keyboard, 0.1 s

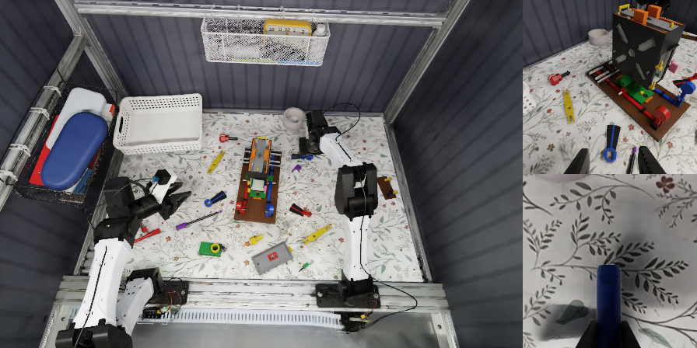R 206 947 638, -2 91 40, 100 0 5, 17. L -224 770 368, 68 39 62, 68 0 -74, 39. Camera 981, 1 88 48, 100 -2 0

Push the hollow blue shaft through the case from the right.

R> a3 r6 s12 i2 q3 l2 x17 L> d10 r4 s2 k1 e4 j1 x1
